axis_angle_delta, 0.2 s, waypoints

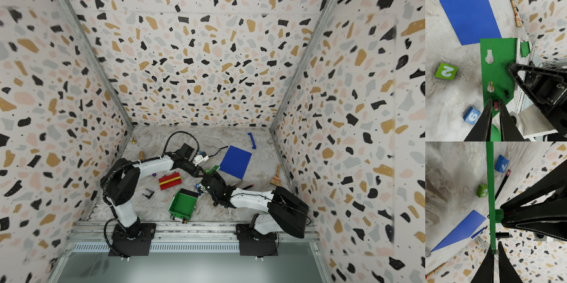R 275 -93 114, 89 5 -44, 33 60 73, 7. L 262 -36 98, -12 -77 -63, -62 -44 65, 13. Camera -133 -52 872, 64 -3 -76, 0 -100 4

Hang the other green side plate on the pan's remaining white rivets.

right position: 0.0 -0.1 -0.1; rotation: -0.86 0.34 -0.39 0.3; gripper: 0.1
left position: 0.0 0.0 0.0; rotation: -0.63 -0.71 0.30 0.2; gripper: 2.1
